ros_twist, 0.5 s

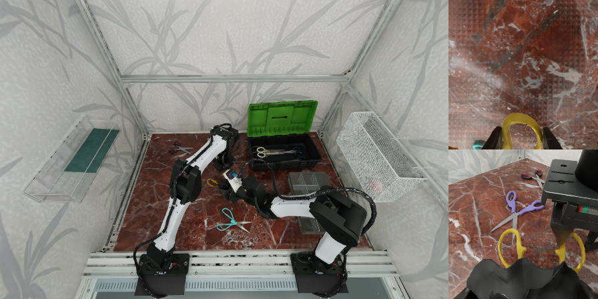R 300 56 124, 61 69 -39, 74 -67 0, 77. L 395 65 90, -2 1 -100, 54 -84 -1, 32. Camera -111 52 879, 63 1 -77, 0 -100 -1

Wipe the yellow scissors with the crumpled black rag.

right_twist: {linear: {x: -0.046, y: -0.047, z: 0.004}, angular: {x: 0.20, y: 0.23, z: -0.13}}
right_gripper: {position: 0.037}
left_twist: {linear: {x: 0.000, y: 0.000, z: 0.000}, angular: {x: 0.00, y: 0.00, z: 0.00}}
left_gripper: {position: 0.000}
